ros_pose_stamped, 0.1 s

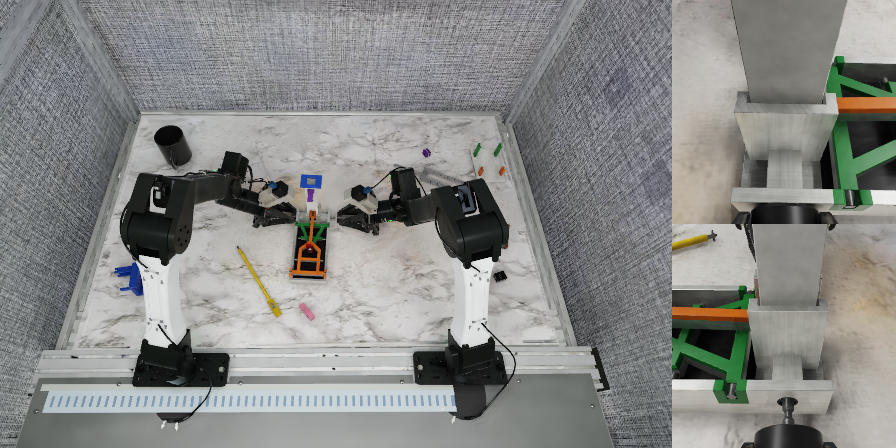R 375 -54 21, 5 93 -36, 100 -5 1, 29. L 382 83 22, -4 -86 -50, -100 4 1, 30. Camera -144 -15 923, 48 -2 -87, -1 -100 2
right_pose: {position: {x: 0.3753, y: -0.0544, z: 0.0212}, orientation: {x: -0.595, y: -0.569, z: -0.412, w: 0.390}}
right_gripper: {position: 0.0290}
left_pose: {position: {x: 0.3820, y: 0.0832, z: 0.0218}, orientation: {x: 0.601, y: -0.624, z: 0.343, w: 0.363}}
left_gripper: {position: 0.0295}

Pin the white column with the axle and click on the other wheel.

right_pose: {position: {x: 0.3754, y: -0.0547, z: 0.0170}, orientation: {x: -0.599, y: -0.568, z: -0.410, w: 0.388}}
right_gripper: {position: 0.0000}
left_pose: {position: {x: 0.3820, y: 0.0833, z: 0.0218}, orientation: {x: 0.601, y: -0.624, z: 0.344, w: 0.363}}
left_gripper: {position: 0.0262}
